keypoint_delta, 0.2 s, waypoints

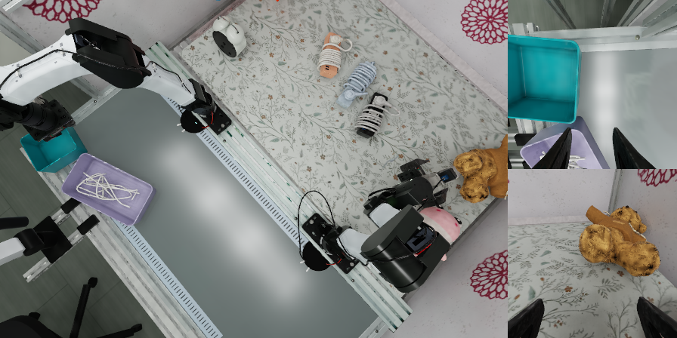R 539 776 112, 88 27 40, 43 -7 -90, 92. L -546 727 248, -15 98 11, 78 4 63, 43. Camera 864, 0 99 17, 100 0 0

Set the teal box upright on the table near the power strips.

L454517503493500497496498507
